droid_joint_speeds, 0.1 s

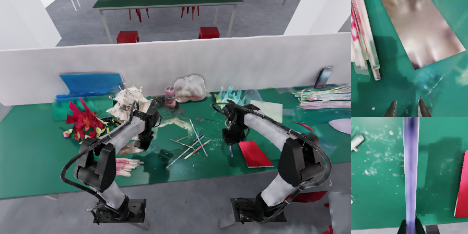R joints 19 98 77 -69 1 18, 291 -213 101, 1 -2 -100, 1 -100 2, 7. L joints -23 96 72 -66 -12 -97, 285 231 92, 8 20 -98, 97 -26 3, 20. Camera -117 60 825, 63 1 -78, 0 -100 -1

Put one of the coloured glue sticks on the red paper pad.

[-0.43, -0.12, -0.13, -0.01, 0.05, -0.58, 0.98, -0.20, 0.31, 0.37, -0.02, 0.19, -0.08, 0.77]
